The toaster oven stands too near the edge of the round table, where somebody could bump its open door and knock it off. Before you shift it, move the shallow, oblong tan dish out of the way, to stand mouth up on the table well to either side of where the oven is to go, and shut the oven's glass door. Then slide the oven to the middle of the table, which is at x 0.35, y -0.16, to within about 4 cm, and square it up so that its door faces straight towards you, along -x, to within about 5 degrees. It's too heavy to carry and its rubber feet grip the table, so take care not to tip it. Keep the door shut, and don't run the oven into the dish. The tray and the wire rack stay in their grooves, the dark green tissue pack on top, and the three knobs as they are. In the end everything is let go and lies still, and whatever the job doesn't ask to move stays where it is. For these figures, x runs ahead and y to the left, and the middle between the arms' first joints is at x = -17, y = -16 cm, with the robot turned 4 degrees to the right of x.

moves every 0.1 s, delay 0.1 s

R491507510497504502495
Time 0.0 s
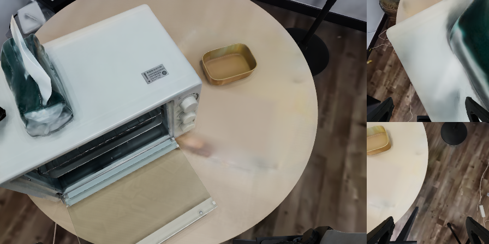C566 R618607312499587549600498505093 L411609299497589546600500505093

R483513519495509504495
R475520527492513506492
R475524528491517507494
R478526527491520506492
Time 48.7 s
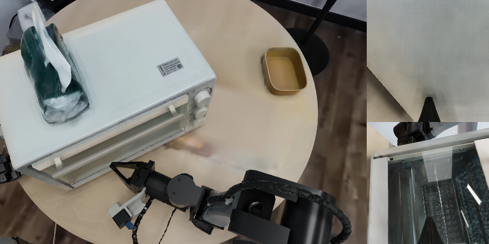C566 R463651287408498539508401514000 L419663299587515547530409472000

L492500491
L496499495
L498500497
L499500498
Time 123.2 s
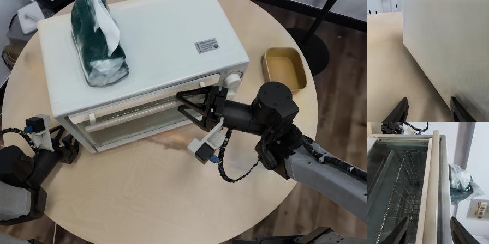C566 R502623314404506528493400498054 L428670319531529591595479475056

R505500504497501503500
R503501502496500503500
R503504502495500502500
R503509488493500501500
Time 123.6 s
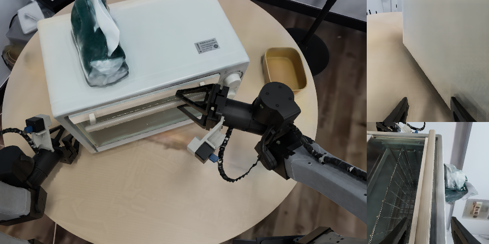C566 R502621315404502529496400496055 L428670319531529591595479475056

R504513473491499500500
R498516464487498502500
R492510462485498504500
R483512469481498506500
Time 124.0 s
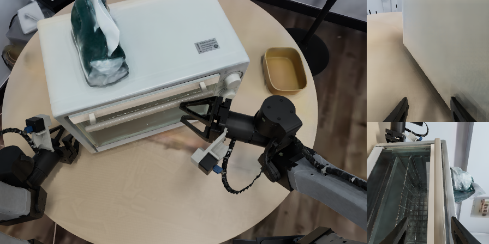C566 R502627306404506526497400509055 L428670319531529591595479475056

R481516478477500506500
R478517486476501506500
R475521491474501506500
R473523493473501506500
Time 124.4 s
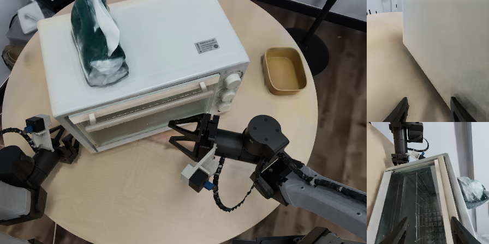C566 R496632300403506523500404528055 L428671320531529590595479475056

R472522494473501506500
R471518495474501506500
R470515497475502507500
R467511501475503508500
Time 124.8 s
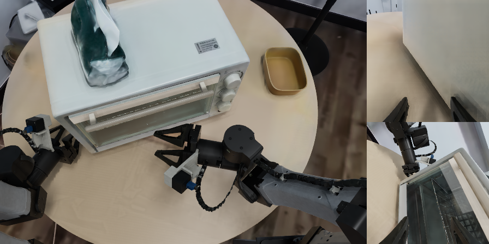C566 R487643296403511520502418557055 L428671320531530590595479475056

R465508502476503509500
R465507504476504509500 L497499502502500501500
R466507504475504509500 L495499504503499501500
R467507503475505509500 L492498510503498502500
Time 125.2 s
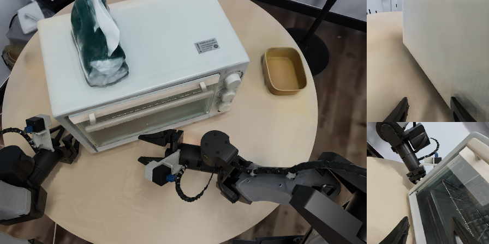C566 R478648296403511520507433574055 L428671320531530590595479475056

R468509501475505509500 L490495515504497502500
R469510498475504509500 L489492520504496503500
R469511496474504510500 L489495520503496503500
R469511496474503510500 L491498518502496502500
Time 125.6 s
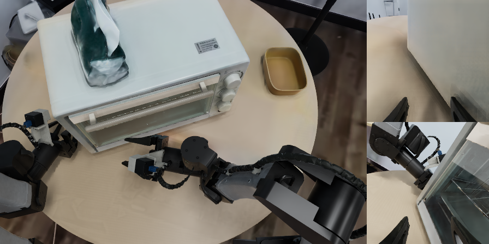C566 R467654295403510521515458589055 L425669326527526593596482477056

R469511496475503510500 L494502515500496502500
R478506498482502507500 L497504509499497501500
R480504500485502506500 L499503505
R482502501487502506500 L501503503
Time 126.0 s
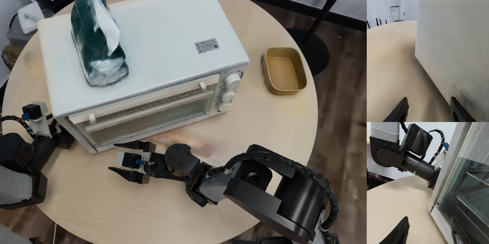C566 R460658294403509521518477596055 L423669330524525594597484480056

R480504501488501506500 L502503502
R482507499490501504500 L502502503
R487505499493500503500 L502502501
R489502501496500502500 L502503500
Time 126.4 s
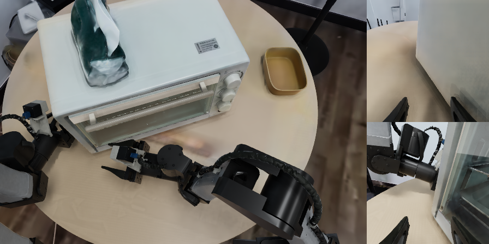C566 R455661295403507521520491597055 L423669331523525594597485480056

R490500502498500502500 L502503499
R489502503498500502500 L502503499
R489504504 L502503499
R489505504498500500500 L501502500
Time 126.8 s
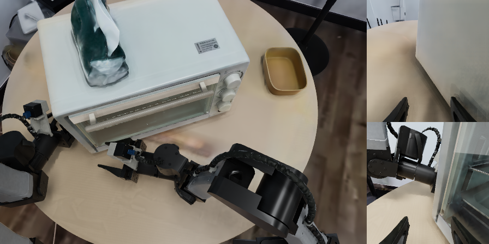C566 R454660296402506521521494598055 L423670331523526594597484480056

R491504503
R493504502
R495506501
R496508500
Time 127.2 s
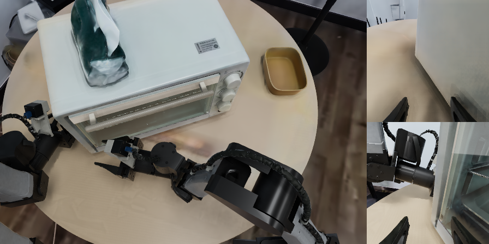C566 R452659297402504521521495598055 L423670331523527593597484480056

R497508500
R497507500
R497507500
R497506500
R498505499
R499503499
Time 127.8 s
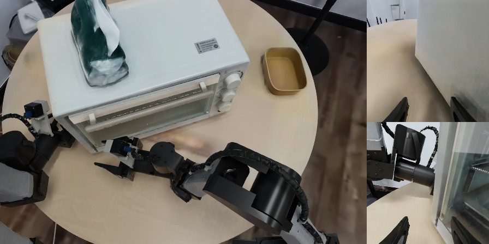C566 R451661297402506521521496598055 L423670331523527593597484480056

hold
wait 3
R499498503 L502499500
R498499505 L505499501
R499497508501501501500 L507497502501501500500
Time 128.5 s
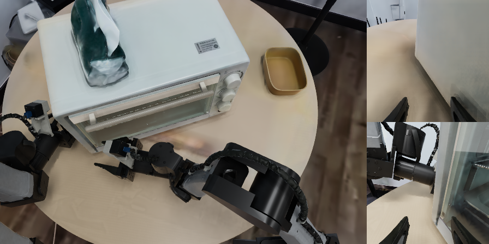C566 R451662297402507521521496598055 L423670331524527593597484480056

R500495511501503502500 L508496502501502500500
R502492515501505502500 L514492502503506499500
R502490519502507503500 L521488503505510499500
R504486525502510504500 L529484503506514498500
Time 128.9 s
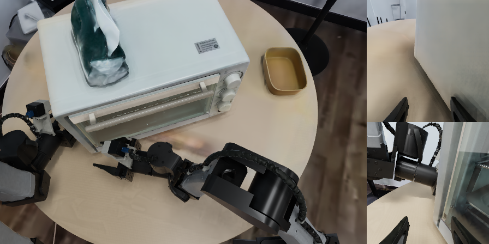C566 R450662296402507520520495598055 L424670331523527594597484481056

R505483532503512505500 L537479504508518498500
R506480537503514505500 L543476504510521498500
R507477542504516506500 L550473503511524497500
R507477546504518506500 L551473505511526497500
R507476550504520507500 L552473507512527497500
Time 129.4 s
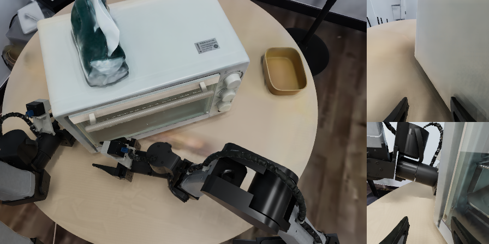C566 R450662296402507520520495598055 L424670332522527594597484481055

R507476551504520507500 L552473507511528497500
R508476552504521507500 L553474505511529498500
R510477552504521506500 L554475503511529498500
R510477553504521506500 L554476502511529497500
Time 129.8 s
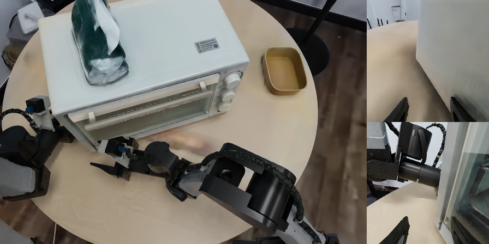C566 R448661297402506520520495598055 L423670334522526594597485481055

R511477554504522506500 L554476502510529497500
R511478554503522506500 L555477501510530497500
R511478555503523506500 L555477500510530497500
R512478556503523506500 L555478500510530497500
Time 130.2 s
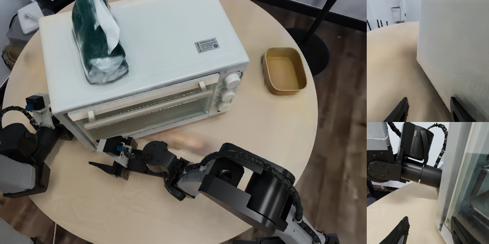C566 R447661298402506521521495598055 L423670336523525594597485480055

R512478557503523506500 L556478500510531497500
R513478558503523506500 L556479499509531497500
R513478559503524506500 L556479499509531497500
R514478559503524506500 L557480498509531497500
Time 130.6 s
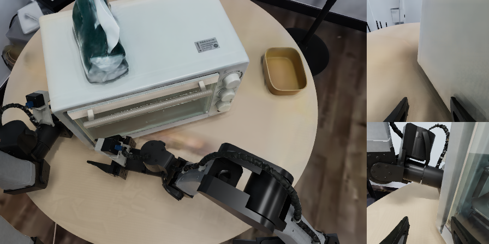C566 R446661298403506522522495597055 L422669338524524594597486479055

R515478560503524506500 L557480497509532497500
R515478561503525506500 L557481497508532497500
R515478561503525506500 L558481496508532497500
R516479562503525506500 L558482496508532497500
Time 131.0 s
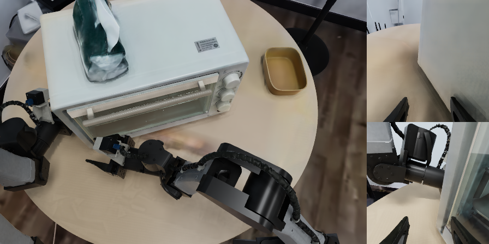C566 R445661299403506523523495597055 L422669340525524594597486478055

R517478563503526506500 L558482495508532497500
R517478563503526506500 L558483495508532497500
R517479564503526506500 L559483495507532497500
R518478565503526506500 L559484495507532497500
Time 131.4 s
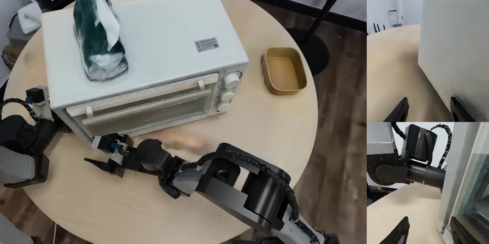C566 R445661300403506524524495597055 L422669342526523594596487476055

R518478565503527506500 L559484494507532497500
R519479565503527506500 L560485493507532497500
R520478566503527506500 L560485493507532497500
R520478567503527506500 L560485493506532497500
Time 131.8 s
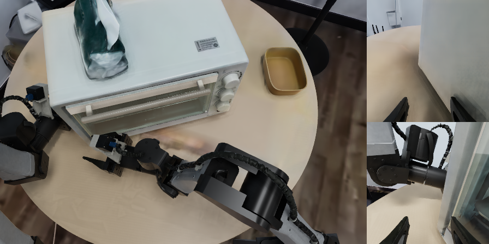C566 R444661301403506525525495597055 L421669344528522594596487475055

R521478567503528506500 L560486493506533497500
R521478566503527506500 L560486492506532497500
R522478567503527506500 L560486491506532497500
R522478567503527506500 L561487490506532497500
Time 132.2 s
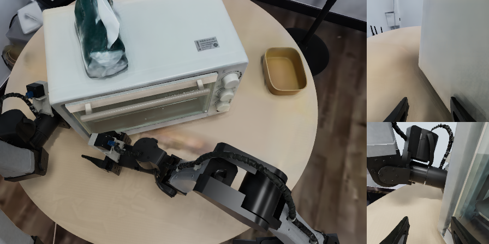C566 R443661302404506527526495596055 L421669345529522593595487473055

R522479567503527506500 L561487490506532497500
R523479566503527506500 L561487489506532497500
R524479566503527506500 L561488488505532497500
R524479566503527506500 L561488488505532497500
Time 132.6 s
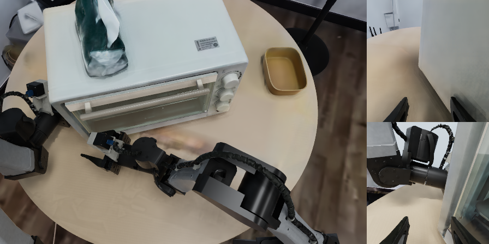C566 R442661302404506527527495596055 L421669346530521593595488472055

R524479565503527506500 L561488488505532497500
R524479565503527506500 L561488488505531497500
R524479565503527506500 L561488488505531497500
R524479565503527506500 L561488488505530497500
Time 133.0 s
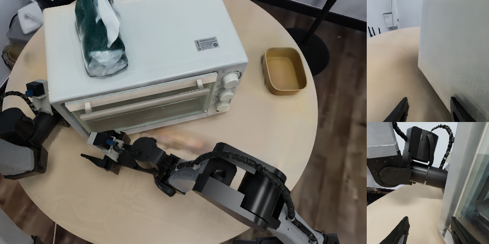C566 R442661303404506528527495596055 L421669347531521593595488471055

R524479565503527506500 L560488488505530497500
R524479565503527506500 L560488487505530497500
R524479566503527506500 L561488488505531497500
R524479566503527506500 L561488488505531497500
R524479566503527506500 L561488488505531497500
R524479566503527506500 L561488487505531497500
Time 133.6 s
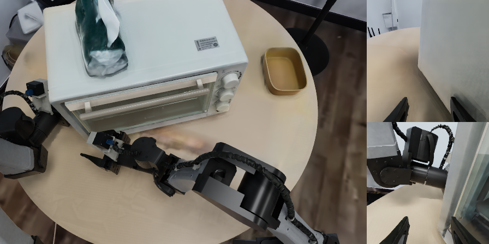C566 R442661303404506528528495596055 L421669347531520593595488471055

R525479565503527506500 L561489487505530497500
R525479565503527506500 L561489487505530497500
R525479565503527506500 L561488487505530497500
R525479565503527506500 L561488487505530497500
R525479565503527506500 L561488487505530497500
R525479565503527506500 L561488487504530497500
R525479565503527506500 L561488487504530497500
R525479565503527506500 L561489487504530497500
R525479565503527506500 L561488487504530497500
R525479565503527506500 L561488487505530497500
R500500500500500500500 L500500500500500500500
hold
R501500503 L503500500
R502499505 L504500500
R502500505 L504500500
R503500502499502501500 L500496499502502501500
R504501498498503503500 L496492498503503501500
R506504498499505502500 L496481497504504501500
R509507499499507502500 L498469497505506501500
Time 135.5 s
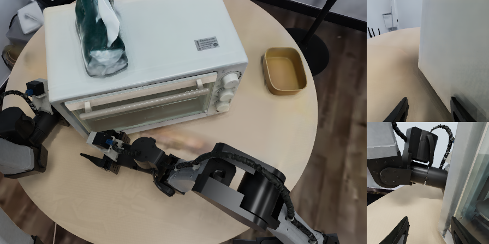C566 R442661303405506530529495595055 L421669347532520592594487470056

R510510502499508501500 L498458498505505501500
R509510502499507501500 L497452499506505502500
R508509501500506501500 L497458499505504502500
R507506501500504501500 L498475498503503501500
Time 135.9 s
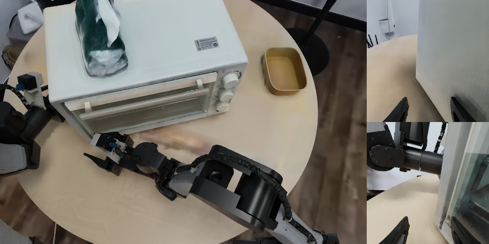C566 R444664304407506535535495594055 L421658347536516592593489466056

R507505501500504501500 L498483497501503501500
R506504502500504501500 L499485497
R506504502500504500500 L499480497502503501500
R506505503500503500500 L499476498504502502500
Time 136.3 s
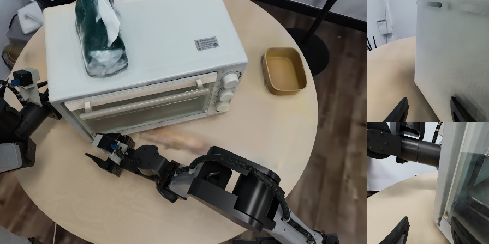C566 R445665304408506538538494592055 L422655347538517591592488464056

R506505503500503500500 L500476499504502502500
R506506502 L500478499504502502500
R505506502 L501478499504502502500
R505506503500503500500 L502479499504503502500
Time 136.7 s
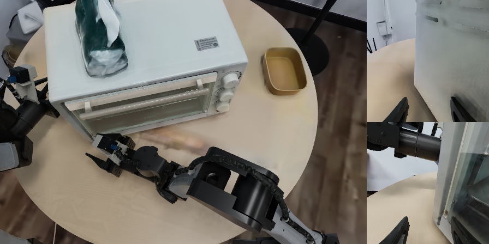C566 R445665304408506539539494592055 L422652347538516591592488463056

R505506503 L502480499504502502500
R505505503 L501481499505502502500
R505503503 L501483499505502502500
R504502502 L501484499505502502500
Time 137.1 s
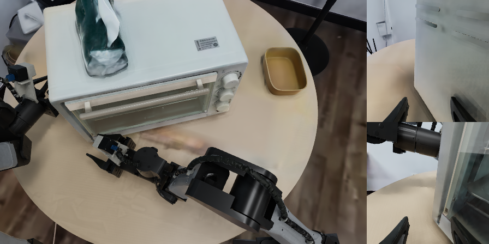C566 R445666304408506540540494592055 L422651347538516591592488463056

R504502503 L500484499505502502500
R504502503 L501484499505502502500
R504502502 L501485499504502502500
R503501502 L501488499503502501500
R502501502 L500494500
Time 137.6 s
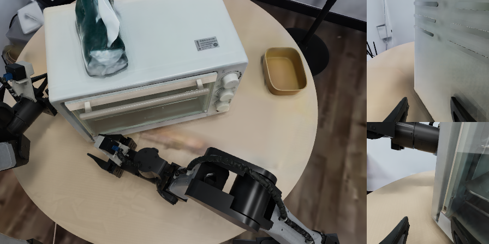C566 R445667304409506541541494591055 L422648347539514591592490462056

hold
L500503500
L500503500
L500503500
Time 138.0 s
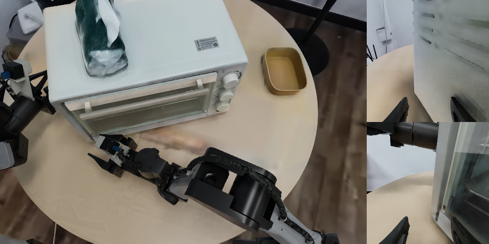C566 R446667304409506541541494591055 L422646347540513591592491461056

L500503500
L500503500
L500503500
L500503500
L500503500
L500503500
R500499502499499499500 L501504500
R500498504 L503504500499498500500
R501498506 L505504500499499500500
R501497508500501500500 L507504500499500500500
R504495514500505500500 L515502499499504499500
R506492521500508501500 L522501498500507499500
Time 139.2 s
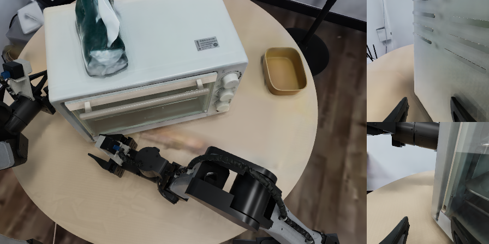C566 R446667304408506540539494592055 L422646347540513591592491461056

R509489529501511501500 L531500496500511499500
R512487536501513502500 L539499495500514498500
R515485542502516503500 L546499493501517498500
R518482547502518503500 L553498492501520498500
R517482551502520503500 L555498494501522498500
R518481555502521503500 L557498497501523498500
R517481557502522503500 L557498498501524498500
R517482557502522504500 L557498498501524498500
R517482555502522504500 L557498495501524498500
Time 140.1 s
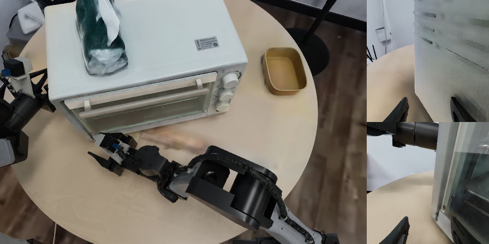C566 R445667306409506541540494591055 L422646349540513591591491460055

R517483554502522504500 L557498494502524498500
R518483554502522504500 L557498494502525498500
R518483555502522504500 L558499494501525498500
R518483555502522503500 L558498493501525498500
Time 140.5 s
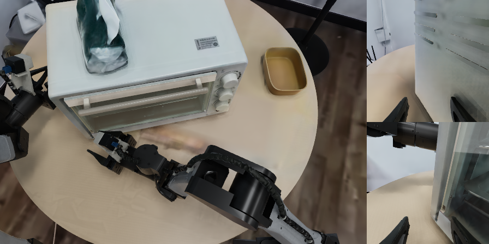C566 R445666307410506543542494590055 L422646351541512590591492459055

R518483555502522503500 L558498493501525498500
R518483555502522503500 L558498492502525498500
R518484555502522503500 L559499492502526498500
R519484555502522503500 L559499492502526498500
